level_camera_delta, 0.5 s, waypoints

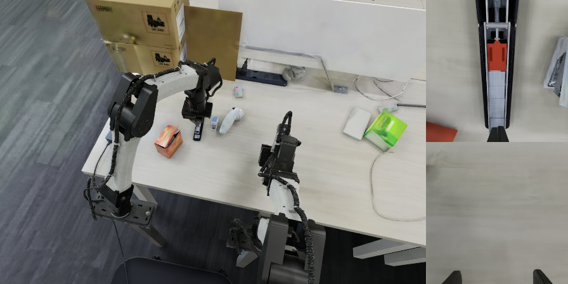R 212 779 421, 15 66 74, 98 0 -19, 57. L -58 801 548, -2 100 -6, 99 1 -14, 0. Camera 855, 0 86 50, 100 0 0

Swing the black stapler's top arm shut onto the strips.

R500500500500500500501 L499485504501500499500
